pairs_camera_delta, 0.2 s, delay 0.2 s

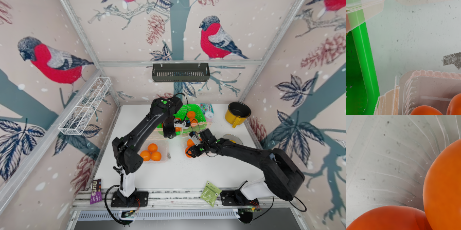R 125 242 776, -54 39 74, 73 -21 65, 71. L -13 98 693, 7 57 82, 5 82 -57, 80. Camera 804, -1 -64 -77

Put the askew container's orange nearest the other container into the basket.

R: position x=+25 y=-20 z=-41 rotation rx=-0.5 ry=+1.5 rz=-1.6 grip=-6 | L: position x=-28 y=+54 z=-25 rotation rx=+1.5 ry=+18.9 rz=+40.8 grip=-2
